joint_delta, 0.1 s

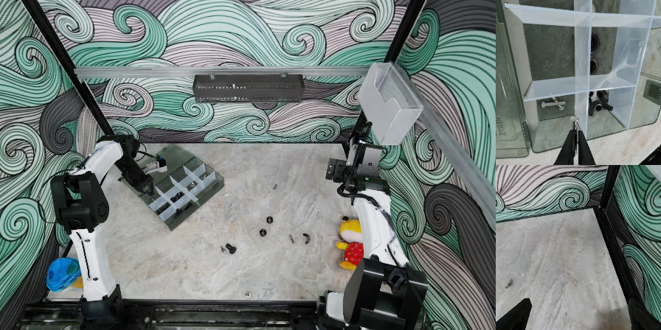R joints -14 78 66 -27 -3 -2, 400 -400 245, 76 -15 -64, -20 -98 0, 92. L joints 5 129 112 -80 14 46, 409 300 88, -11 -26 -96, -64 -72 27, 4. Camera -109 -85 866, 64 1 -76, 1 -100 -1

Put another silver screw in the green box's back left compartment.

L500501448556508501496
